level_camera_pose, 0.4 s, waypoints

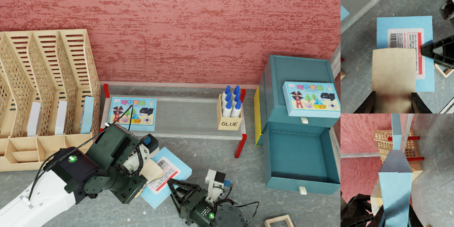R 21 770 322, -72 7 69, 4 100 -6, 26. L -68 727 320, 33 89 32, 70 -1 -71, 47. Camera 925, 2 82 58, 100 -2 0
R505692330428507569504600494026 L483682330533589532570499429047

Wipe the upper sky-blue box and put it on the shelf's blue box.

R506689332431501572503600502000 L478670324533588533571501429006
